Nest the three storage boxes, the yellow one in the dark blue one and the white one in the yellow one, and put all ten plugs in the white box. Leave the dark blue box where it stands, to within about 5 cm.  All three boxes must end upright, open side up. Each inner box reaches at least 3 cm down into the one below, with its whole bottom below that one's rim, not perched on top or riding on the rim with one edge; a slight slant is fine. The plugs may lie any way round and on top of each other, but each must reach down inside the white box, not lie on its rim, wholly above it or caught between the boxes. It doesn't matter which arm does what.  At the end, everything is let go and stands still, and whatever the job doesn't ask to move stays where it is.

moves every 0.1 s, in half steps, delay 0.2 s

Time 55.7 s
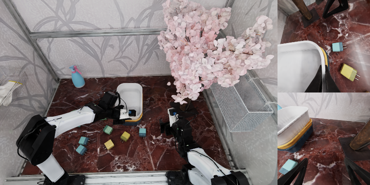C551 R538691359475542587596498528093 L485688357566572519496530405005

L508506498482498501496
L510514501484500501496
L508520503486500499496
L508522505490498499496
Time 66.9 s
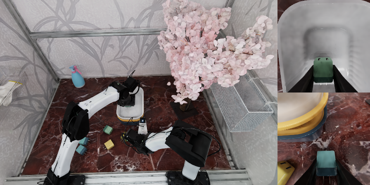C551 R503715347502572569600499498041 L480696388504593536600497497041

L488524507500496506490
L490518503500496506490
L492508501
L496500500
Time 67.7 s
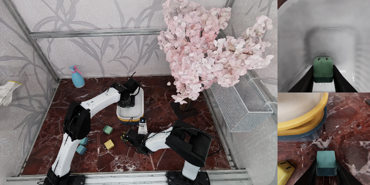C551 R503715347502572569600499498041 L479700389499593537600501499041

L500496500
L500496500
L502496500
L500494500
L500496500
L500496500
L500496500
L502496500500500498514
L500494500500500498513
L500480498500500498512
L500464496
R498472500 L502450494
R498442498 L504434494
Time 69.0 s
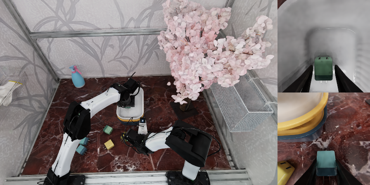C551 R503715347502572569600499498041 L478700389499593537600501499053

R500394498504498504490 L501410492500498496500
R504362494508496503490 L499396486498492496500
R512356493502496496490 L483380479498486496500
R516366497495496486490 L466386470494482498500
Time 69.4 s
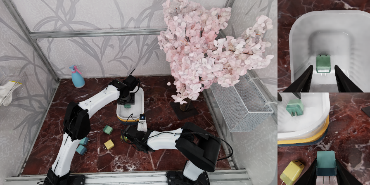C551 R501703349499570572600504498041 L479691390500593538600500500053

R513394513487496479490 L423420461486478501522
R514422527482496475490 L389440463486476503522
R510464558478496475490 L358472465484472501511
R495504580474494476490 L350478467490472497500
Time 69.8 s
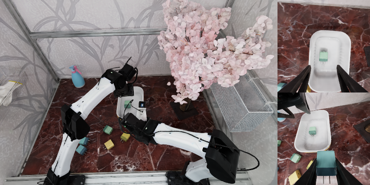C551 R499676352496566575600508499041 L475673389500592540600496508068

R479542612470492476490 L356488473496474492500
R466558630471488480490 L365498484501476490500
R456566635473486484490 L367506494501476488500
R454570631475486490490 L364512499499478490500
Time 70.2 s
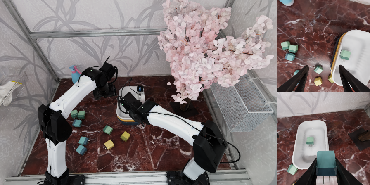C551 R499671370505571571600498495041 L447672384491595531596500526074

R455580617477484491490 L360514499495480490500
R459588607477486491490 L357516495494482492500
R469602586480488493490 L359518493492484493500
R476612572482490495490 L359524489492486495500
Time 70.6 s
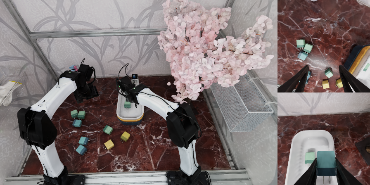C551 R494678394509575565600492496041 L421676383489596526590498544074

R487610543484490497490 L379544490492488495500
R486598531488490501490 L399564492492490495500
R483566517492492502490 L444592500492492495500
R481542511494492504490 L476616507492492495500
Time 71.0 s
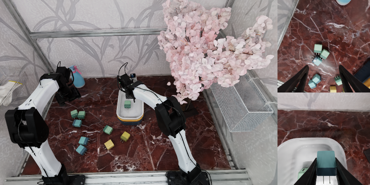C551 R493692405511579560599487499041 L395681381487597519581500558074

R482532505496494506490 L501620510490494495500
R482530503494494506490 L509608511492494495500
R484530501494496504514 L511564515500494496500
R486530499494496504513 L511530513
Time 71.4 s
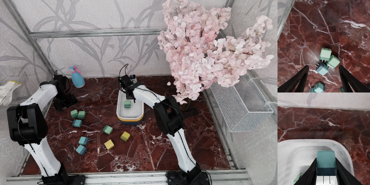C551 R492695407511579560599487500041 L388697379487598512578503563074

R488520499494496502512 L511514511
R492504497496496502500 L510512505
R496490496 L512512499
R498480494 L512512497496502496500
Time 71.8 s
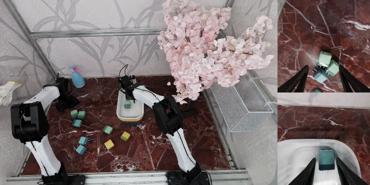C551 R491697407509580559599488501053 L388701381487598514576501565074

R499474492 L512512495496502496500
R501470490 L510512495496502496500
R501464490 L506512496
R503458488 L504508496
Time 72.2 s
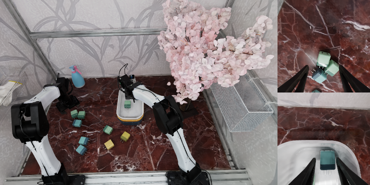C551 R490696407508580560599489502053 L388702381487598514576501565074

R503432486502504506500 L502504498
R503410482507508514500
R502378476515514523500
R500346474522518533500
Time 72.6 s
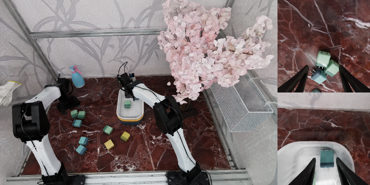C551 R490693407508580559599489502053 L389703381488599513576501565074

R495336460528520536514
R491350444526518536514
R485408421522518533507
R482456411520520529500
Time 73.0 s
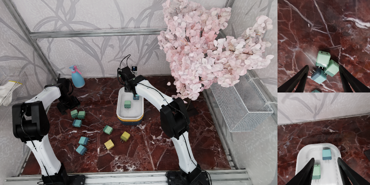C551 R490673405501574567600503494063 L389703381489599513576501565074

R481504395522522533500
R477522389526526538500
R475520387531530540500
R471504396535532544500
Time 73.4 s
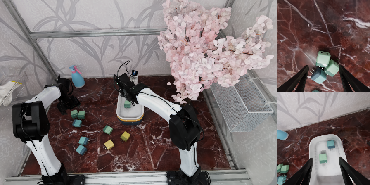C551 R486670389496569572598516489067 L389703381489599513576501565074

R474494407522534531500
R485496413505534518500
R493508414490536503500
R502532408479536489500
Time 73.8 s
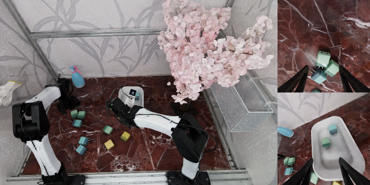C551 R479677369494563577594530483067 L389703381489599513576501565074

R507574393468536476500
R517606381460536466500
R524620378456536463500
R527620380454536465500
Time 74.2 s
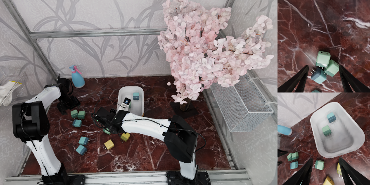C551 R472682356502571571591528469067 L389703381489599513576501565074

R530600402460530470500
R533580420468526476500
R535542448481518481500
R532516468489512487500
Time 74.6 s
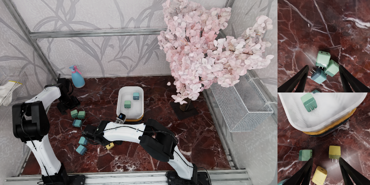C551 R469701341520582553588509454067 L389703381489599513576501565074

R529500480495508488500
R525496484497504488500
R525496486497504488500
R525496486497502488500
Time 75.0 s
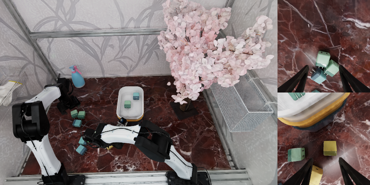C551 R470705337524585548586505448067 L389703381489599513576500565074

R523498489497500488500
R517498491497500490500
R512500495498500494500
R508500498
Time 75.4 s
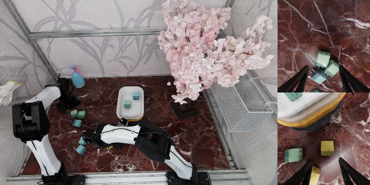C551 R472705336527584547585502448067 L389703381489599513576500565074

hold
hold
hold
R509524511 L498524500
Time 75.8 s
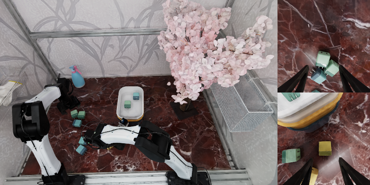C551 R473704335529584546585500447067 L389703381489599513576500565074

R517546523500498500500 L496548502
R524564535 L496570504
R521570543 L494584500
R506548538 L494560498
R496528524502496506500 L496532498
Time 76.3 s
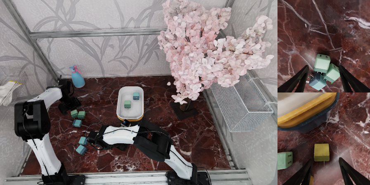C551 R477711337530584545585497448067 L389709382489599513576501565074

R489512515502496504500 L498508500
R491506509 L498502498
R494506506 L498504492500500498495
R494504506 L497504490498500498495
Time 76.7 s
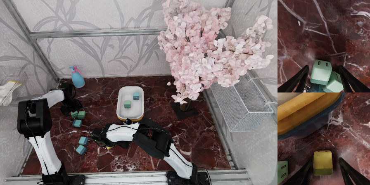C551 R478715340529584545585499447067 L389714383489599513576501565074

R496504506502498500490 L501500492498500498489
R498502504502498500490 L500496496500500498491
R500500504502498500460 L500494498500500498460
R502498502502500500460 L500494498500500498460
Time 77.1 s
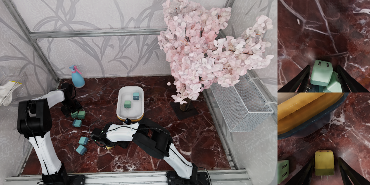C551 R477715340528584545585499448060 L389715382489599512576501565064

R504498502502500498460 L500494498500500500460
R504498502502500498460 L498494500500500500460
R504498502502500498460 L498494500500500500460
R504498502 L498494500500500500460
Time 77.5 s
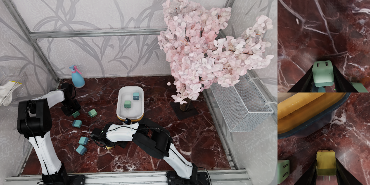C551 R477715341528584546586500448041 L389715382489599512576500564043

R504498500 L498494500
L500494502
L500494502
L500494504
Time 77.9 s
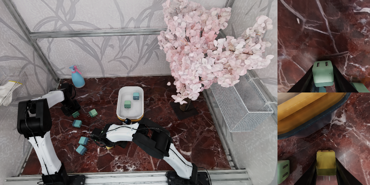C551 R477715341528584546586500449041 L389715382489599512576500565043

L500494504
L500494504
L500494504
L500494504
L500494504
L500496504
L500498504
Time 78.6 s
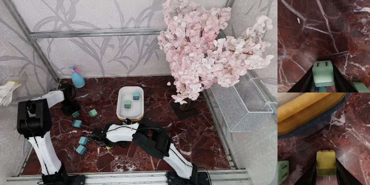C551 R478715341529584547586499449041 L389715382489599512576500565043

hold
hold
hold
hold
hold
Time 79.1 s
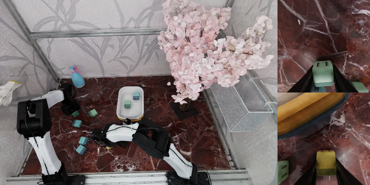C551 R478715341529584546586499449041 L389714382489599512576500565043

L496476496
L492450495
L495410490502508500490
L497378486504516500490
L533366480504524500490
L566368472500528498490
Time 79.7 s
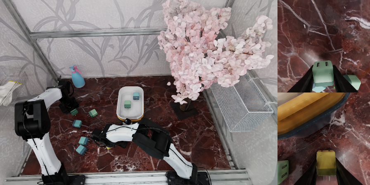C551 R478715341529584547586499449041 L388705383490598514577499563043

L604392467496530498490
L634410466494534496490
L648434465492532497490
L646444465494528498490
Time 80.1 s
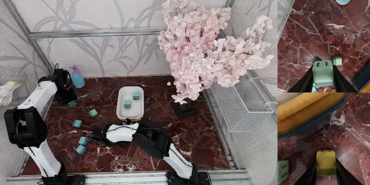C551 R478715341529584547586499449041 L398682382492597523585495552042

L648460469496524498490
L651470473498522498490
L651488479498520498490
L651506484498518500490
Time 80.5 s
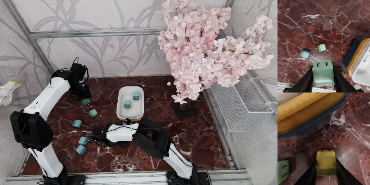C551 R478715341529584547586499449041 L424671379498597524595494532042

L650536491496518502490
L648560493496518504490
L640578495496516506490
L636582503502516504490
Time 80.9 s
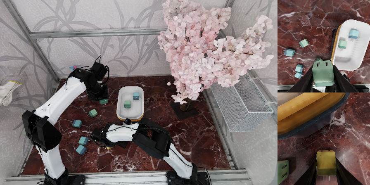C551 R478715341529584547586499449041 L451667375505596526598490515042

L619596513506514502490
L605608517508514501490
L567612522506508502490
L537616520
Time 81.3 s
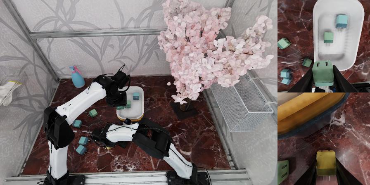C551 R478715341529584547586499449041 L473677371508597525600491501042

L513610519
L507600518
L507574518
L505558516
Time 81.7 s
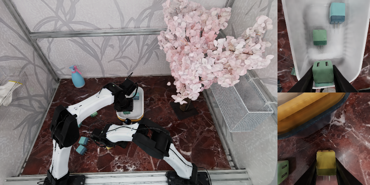C551 R478715341529584547586499449041 L479689372510596525600491497042

L503544514
L499542508
L496544504498496506490
L494546504498496506490
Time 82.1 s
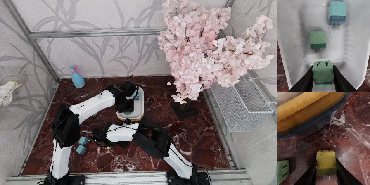C551 R478715341529584547586499449041 L481692373511596527599489497042

L494540502498496506490
L496528500
L498508502
hold
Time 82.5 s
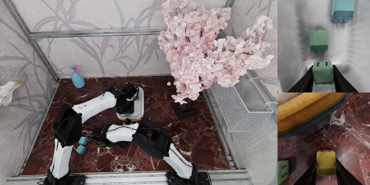C551 R478715341529584547586499449041 L480698373508596526600492498042

L502496500
L500496498
L500496498
hold
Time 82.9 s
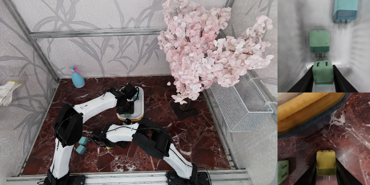C551 R478715341529584547586499449041 L480698374508596527600492499042

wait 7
L500498498500502500514
L500496498500502500513
L498472498500502500512
L498448498
L496404498502510500500
L496368500504522500500
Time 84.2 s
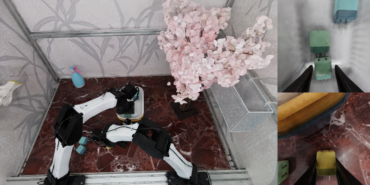C551 R478715341529584547586499449041 L480698374507596527600493499054

R500472500 L478364499506532500500
R500444500 L454376495506538500500
R496392500508492507490 L413424493502542504513
R488342503519484517490 L394462497502546504514
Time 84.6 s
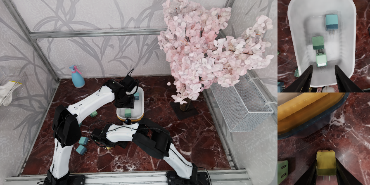C551 R478715340530584546586498449041 L480682375511595529599492490054

R485306513527476522490 L378508500504554504508
R492298525533474520490 L374536506506562502500
R499342554531476512490 L383554517512568499500
R501380576528478506490 L391558527518574495500
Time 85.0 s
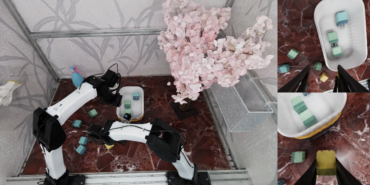C551 R477694340519582554589510455041 L459678374512596525596495474067

R499428606526478506490 L398560530522578493500
R496454632529478510490 L400558534524580493500
R491472647527476510490 L406552536526578492500
R485482649525472508490 L410550534526576492500
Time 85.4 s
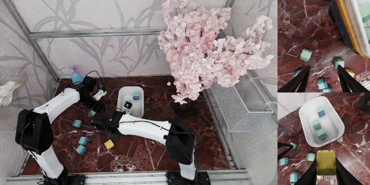C551 R478678349510577563592517465041 L435691374517597520586495450067

R474490654514466503490 L436548528522564493500
R470506656506460498490 L457554523516554493500
R466522654498458492490 L489542515510540493500
R461526651495458490490 L509526509507528492500
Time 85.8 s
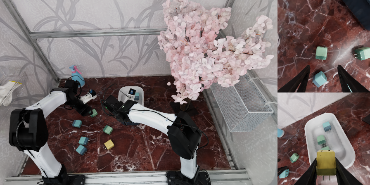C551 R482678371505572569595518474041 L417698377524595522570499429067

R461520639496458492490 L517510509505518492500
R464516631498460494490 L516506507503514492500
R469526606498464496490 L516508505501510492500
R473540586498470496490 L514508505501508492500
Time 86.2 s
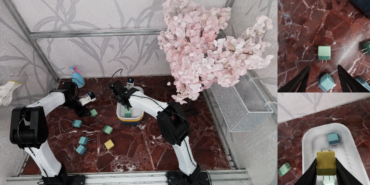C551 R482685393502576565599509487041 L415702378526594522562501421067

R475552554500476498490 L512508505501506492500
R476554536502484502490 L508506503500504494500
R473530524506488508490 L506502502
R475514522507492510490
